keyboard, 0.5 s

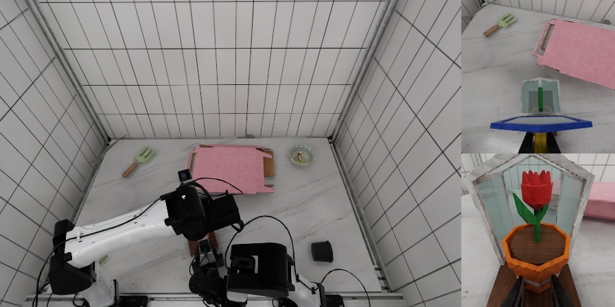R -104 847 323, -28 18 94, 96 0 28, 26. L -117 627 347, -23 70 67, 95 1 31, 10. Camera 898, -1 75 66, 100 1 0

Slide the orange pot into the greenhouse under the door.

R> a10 f1 w27 x1 L> x5
